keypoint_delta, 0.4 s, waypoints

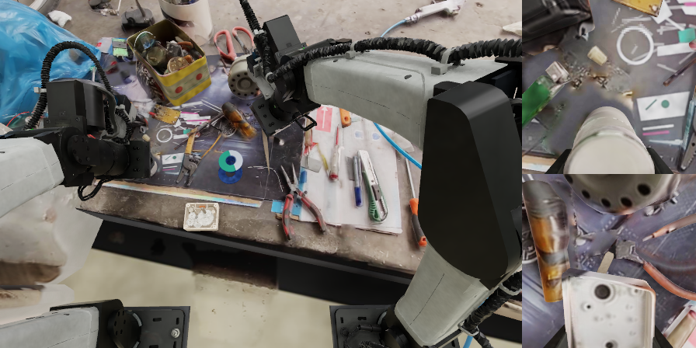R 27 497 353, -16 93 34, 85 -5 52, 53. L -257 508 256, 0 91 41, 100 0 0, 52. Camera 558, 0 91 41, 100 0 0

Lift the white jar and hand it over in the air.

R411416550463429594463436573 L500500500495500500504500500
